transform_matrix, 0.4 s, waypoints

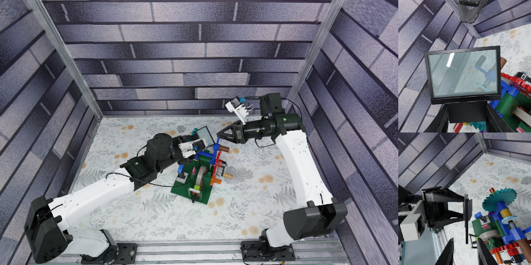R 310 -126 372, 21 87 -45, 73 -44 -52, 30. L 319 -26 310, 68 -66 -31, -66 -37 -66, 45. Camera -115 -36 903, 63 -1 -78, -2 -100 0
right matrix: 0.649 0.731 0.210 0.310 0.219 -0.444 0.869 -0.126 0.729 -0.518 -0.448 0.372; gripper: 0.030
left matrix: -0.321 -0.658 0.681 0.319 -0.649 -0.372 -0.664 -0.026 0.690 -0.655 -0.307 0.310; gripper: 0.045

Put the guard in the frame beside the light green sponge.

right matrix: 0.632 0.736 0.243 0.324 0.216 -0.468 0.857 -0.104 0.744 -0.489 -0.455 0.363; gripper: 0.029
left matrix: -0.321 -0.658 0.681 0.319 -0.648 -0.371 -0.665 -0.026 0.690 -0.655 -0.308 0.310; gripper: 0.000
